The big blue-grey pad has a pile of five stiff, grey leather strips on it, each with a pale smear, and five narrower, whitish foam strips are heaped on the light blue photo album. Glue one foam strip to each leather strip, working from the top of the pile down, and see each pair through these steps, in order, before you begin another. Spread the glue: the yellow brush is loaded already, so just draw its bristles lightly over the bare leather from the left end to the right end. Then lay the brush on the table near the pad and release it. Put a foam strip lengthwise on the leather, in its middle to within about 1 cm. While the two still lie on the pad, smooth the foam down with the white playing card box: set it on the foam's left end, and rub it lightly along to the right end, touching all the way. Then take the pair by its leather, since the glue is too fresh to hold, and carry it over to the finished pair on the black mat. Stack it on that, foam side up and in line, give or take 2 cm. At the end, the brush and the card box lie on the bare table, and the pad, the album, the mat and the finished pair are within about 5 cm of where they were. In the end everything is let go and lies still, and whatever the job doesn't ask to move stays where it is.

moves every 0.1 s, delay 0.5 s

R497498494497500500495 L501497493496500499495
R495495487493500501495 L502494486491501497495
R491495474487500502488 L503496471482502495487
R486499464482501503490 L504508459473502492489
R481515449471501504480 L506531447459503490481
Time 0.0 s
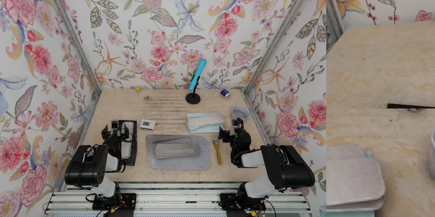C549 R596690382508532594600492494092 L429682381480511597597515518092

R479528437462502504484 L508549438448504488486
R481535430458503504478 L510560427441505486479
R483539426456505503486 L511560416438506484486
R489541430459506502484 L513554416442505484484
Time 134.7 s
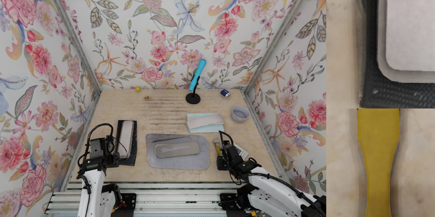C549 R580709339502585552600499498039 L433692334498587549600500504038

L500498501
L499498501
L499498501
L499498501
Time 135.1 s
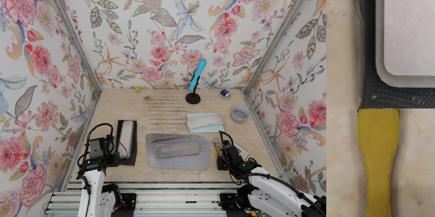C549 R580708339502585552600499498039 L433691335499587550600500503038

hold
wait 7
R500500500500500500474
R500500500500500500474
R500500500500500500486
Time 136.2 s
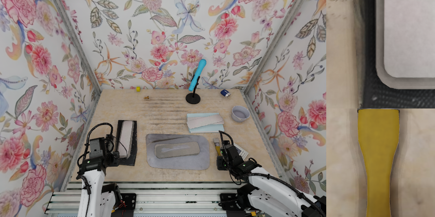C549 R580708339502585552600499498039 L433691335499586551600500503038

R500501500
R500501500
R500500500
R500500500499500500506
R500500500
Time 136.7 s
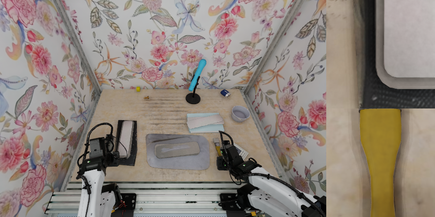C549 R580708339502585552600499498017 L433691335499586550600500503038

R500500500
hold
R500492500
R500484500498499500500
R499468499495498500500
R497454500494497500500
R483449496492495499500
R471455487488494498500
R455472476484494497500
R448485472483497496500
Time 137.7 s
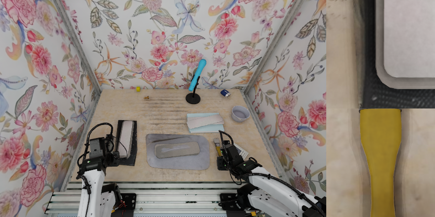C549 R580706338503586550600498498017 L433691335499586550600500503038

R446492472484500495500
R445490475486503496500
R442486480489504498500
R440485482489503498500
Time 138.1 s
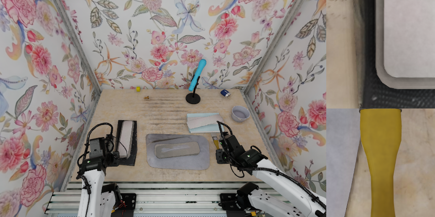C549 R569689339496589545600500508017 L433691335499586550600500503038

R439487481488502498500
R439488480487501498500
R439489479486500498500
R440490478485499497500
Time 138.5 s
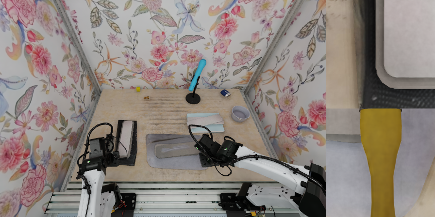C549 R548688331499595530599497516017 L433691335499586550600500503038

R446492479486498496500
R452495480486498495500
R465502483488498495500
R475507486489499494500
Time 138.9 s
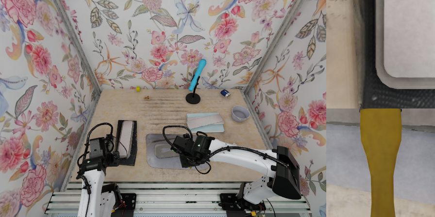C549 R524684327498598520598499518017 L433691335499586550600500503038

R488510489491499494500
R494509492493499495500
R500505494495500496500
R502501495496500497500
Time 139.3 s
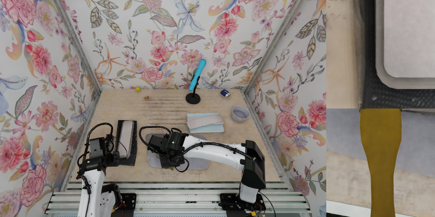C549 R503683324496600509598502522017 L433691335499586550600500503038

R502499496497500497500
R503500497498500497500
R503500497498500497500
R503501497498500497500
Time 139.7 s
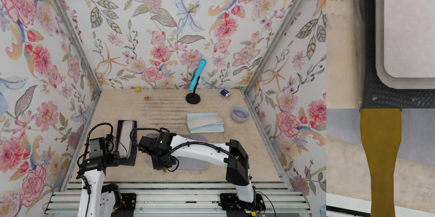C549 R499686322499600502597500523017 L433691335499586550600500503038

R503501497
R502500498
R502500499
hold
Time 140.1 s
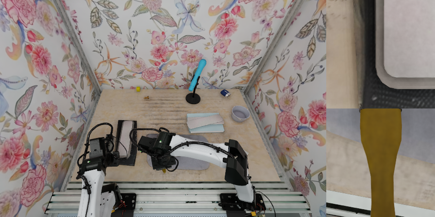C549 R498686322499600501597500523017 L433691335499586550600500503038

hold
hold
hold
R499507500
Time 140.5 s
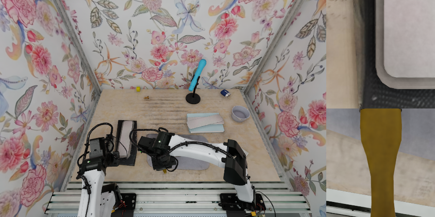C549 R499686321502600500597498523017 L433691335499586550600500503038

R499514500
R499519500
R500522500
R499517500
R498511501
R505509502
R513508503
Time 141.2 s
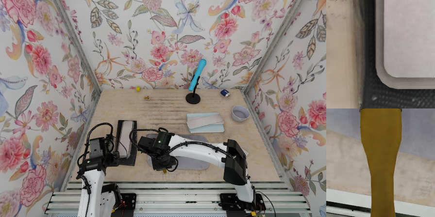C549 R499688321502600500597498523017 L433691335499586550600500503038

R523508504
R529503505
R534497508
R535495509502499504500
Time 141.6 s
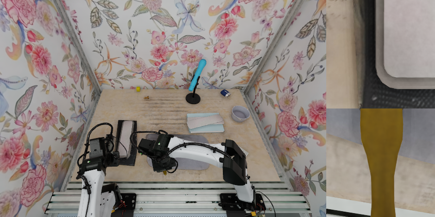C549 R499690321502600500597498523017 L433691335499586550600500503038

R534495509502498504500
R533496508502498505500
R531497509503498505500
R532498509503498505500
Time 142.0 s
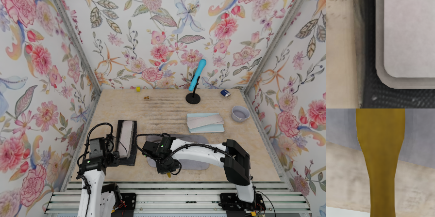C549 R507695321505600498597495522017 L433691335499586550600500503038

R532498508503497504500
R532498509502497504500
R532499509502497504500
R533500508502497503500
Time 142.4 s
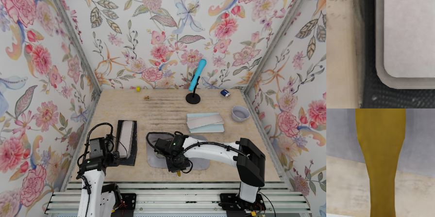C549 R519695322505600498598496521017 L433691335499586550600500503038

R534500507502497503500
R534501506502497503500
R535501506503497503500
R535502506503496503500
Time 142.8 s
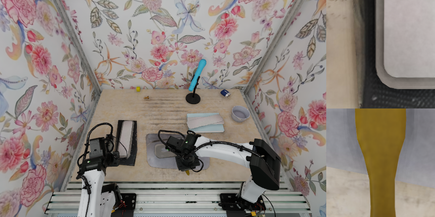C549 R530696324504600498598497521017 L433691335499586550600500503038

R535502506502496503500
R534502507502496502500
R530493506506496503500
R525484504509495503500
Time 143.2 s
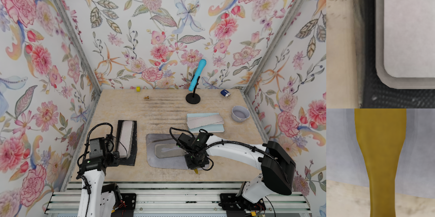C549 R542697325503600498598497520017 L433691335499586550600500503038

R525473508516498504500
R528467512520502504500
R545486520518510501500
R559505526514516499500
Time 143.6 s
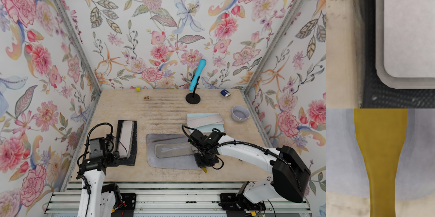C549 R552697327502600498598498519017 L433691335499586550600500503038

R560526526510518497500
R549533525509514498500
R527534522510506499500
R514534521510500501500
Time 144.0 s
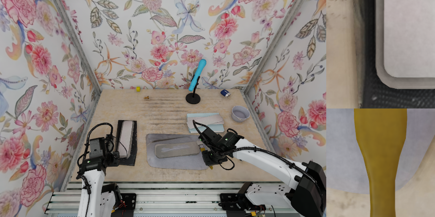C549 R559687330495599516599503517017 L433691335499586550600500503038

R504528518509497501500
R501522516508497501500
R498510515508497501500
R498503512507498501500
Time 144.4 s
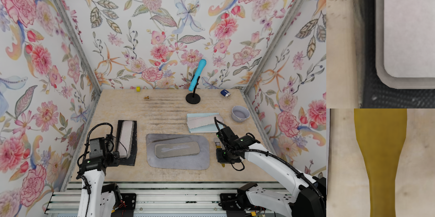C549 R578697334503598517600498494017 L433691335499586550600500503038

R499501509506499501500
R501501506505499500500
R501501505504499500500
R501502504503499500500
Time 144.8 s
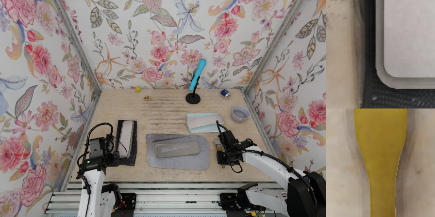C549 R579706336503598520600498495017 L433691335499586550600500503038

R502501503503499500500
R502500502
R501499502
R500498502
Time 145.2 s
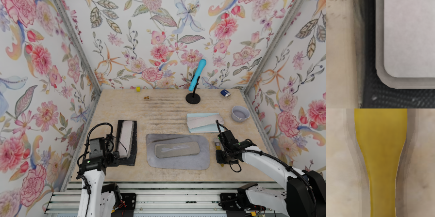C549 R579706338502597523600499496017 L433691335499586550600500503038

R500499501
hold
hold
hold
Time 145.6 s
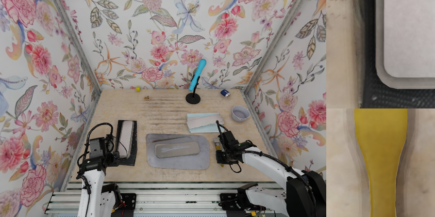C549 R579706338502597524600499497017 L433691335499586550600500503038

hold
hold
R500503499
R500507499
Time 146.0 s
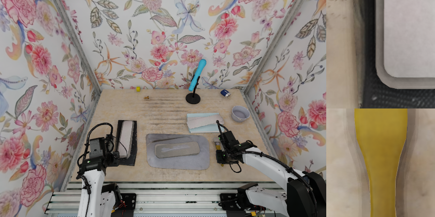C549 R579706339502597525600499497017 L433691335499586550600500503038

R500509500
R500509501
R499507502
R499505501
R500503501500500500522
R500502500499500500522
R500502500499500500513
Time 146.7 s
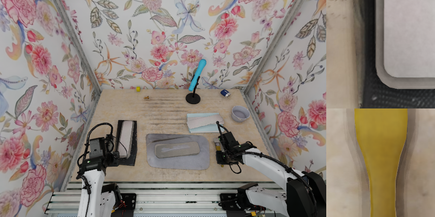C549 R579708338502597525600499497017 L433691335499586550600500503038

R500502499
R500502499
hold
hold
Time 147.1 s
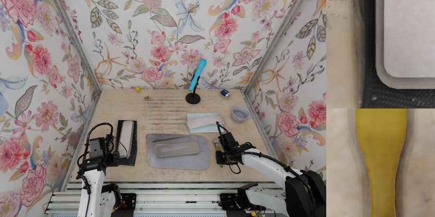C549 R579708339501597526600500497037 L433691335499586550600500503038

hold
R500494500
R500487500
R499474503
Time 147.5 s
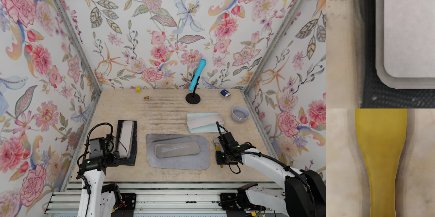C549 R579708339501597526600499497038 L433691335499586550600500503038

R497460507
R495456517501490500500
R494461521500480500500
R493475528497467499510
R489486533496458498510
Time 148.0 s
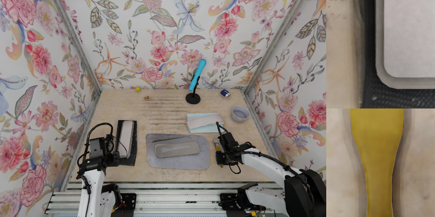C549 R580707338502597524600499497038 L433691335499586550600500503038

R485492540496451498511
R482492545498447500506
R481490548499445501509
R481490548500444501507
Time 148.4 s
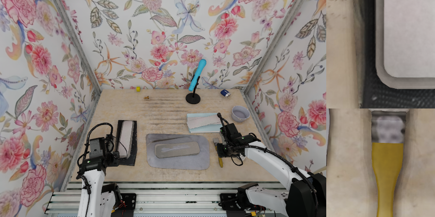C549 R579695347499596527600498509042 L433691335499586550600500503038

R480491546499444501510
R481492543498444501506
R482493541497445502509
R483494538496445501506
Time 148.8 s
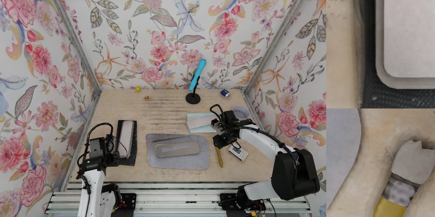C549 R576694362491598520586497551055 L433691335499586550600500503038

R483495534495447501509
R484496529494448501506
R486497519493455501507
R488498510492460501500
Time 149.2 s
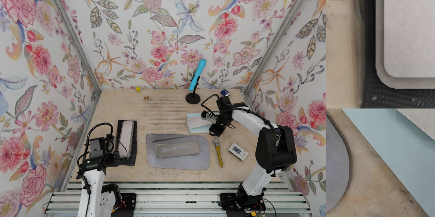C549 R571693382484598514549495587066 L433691335499586550600500503038

R491498499491470501500
R492499493490477501500
R493500485490485502500
R494500482491491502500
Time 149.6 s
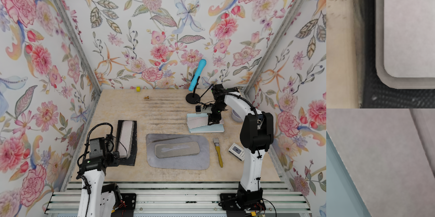C549 R567692400482598507502493600076 L433691335499586550600500503038

R494501481491495502500
R493500485493497503500
R493500487494498503500
R493500489495499503500
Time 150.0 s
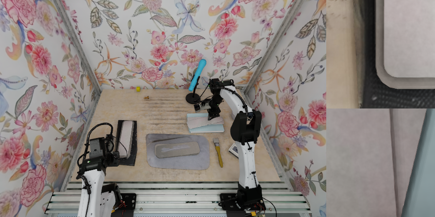C549 R566691405482598501477495597078 L433691335499586550600500503038

R494501491495500502500
R496501494496500501500
R498501497
R499501498
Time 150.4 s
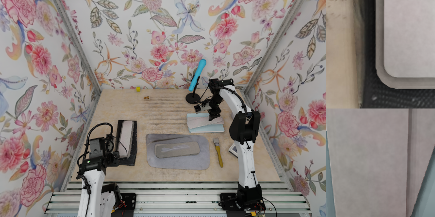C549 R566691402482598497474498597078 L433691335499586550600500503038

hold
hold
hold
R499506501
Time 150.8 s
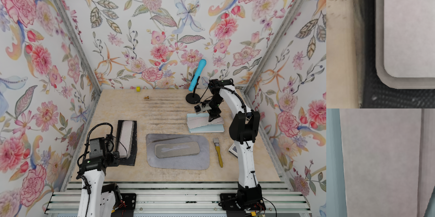C549 R566691400480598493474501597078 L433691335499586550600500503038

R499513501501499500500
R500523501
R500529503
R499520508505499501500
R499511512507499501500
R499501512508499501500
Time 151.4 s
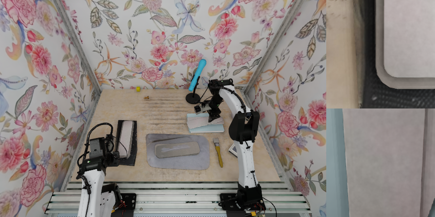C549 R565692400480598491474503596078 L433691335499586550600500503038

R500500510506499501500
R500500509505499501500
R501497507505499500500
R500497506504500500500
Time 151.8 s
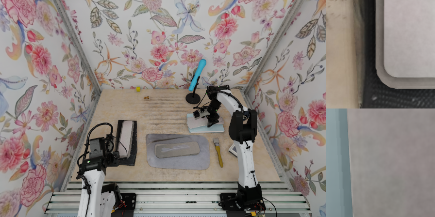C549 R566702398481597488474507596078 L433691335499586550600500503038

R501497505504500500500
R501496504503500500500
R501496503
R501496503
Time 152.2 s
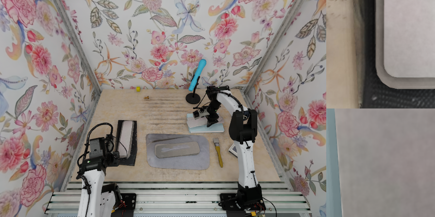C549 R565703399480597490473505596078 L433691335499586550600500503038

R501496501
R502496500
R502496500
R501496499
